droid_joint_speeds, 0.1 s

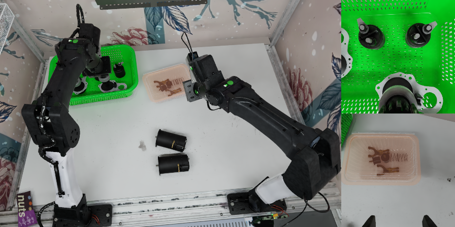R joints 31 90 76 -35 10 11, 389 -114 193, 63 18 -76, 27 -96 0, 50. L joints -10 128 125 -66 -5 -13, 515 231 147, 35 3 -94, 6 -100 -1, 25. Camera -43 -7 847, 45 -3 -89, -8 -100 -1

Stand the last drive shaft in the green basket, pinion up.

[0.00, 0.00, 0.00, 0.00, 0.00, 0.00, 0.47, 0.01, -0.10, -0.48, 0.43, 0.01, 0.01, 1.00]
